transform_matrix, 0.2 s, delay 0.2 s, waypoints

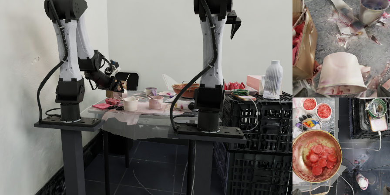R 270 -275 305, 46 -1 -89, 2 -100 2, 92. L 361 191 57, 74 -37 -56, -45 -89 0, 79. Camera -653 -174 248, 96 20 -21, 20 -98 0
right matrix: 0.885 0.015 0.465 0.270 0.022 -1.000 -0.009 -0.275 0.465 0.018 -0.885 0.305; gripper: 0.092
left matrix: 0.501 -0.451 0.739 0.361 -0.256 -0.893 -0.371 0.191 0.827 -0.003 -0.563 0.057; gripper: 0.079

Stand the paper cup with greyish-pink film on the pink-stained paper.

right matrix: 0.885 0.015 0.465 0.270 0.021 -1.000 -0.009 -0.275 0.465 0.017 -0.885 0.305
left matrix: 0.517 -0.445 0.731 0.375 -0.247 -0.895 -0.370 0.185 0.819 0.011 -0.573 0.033
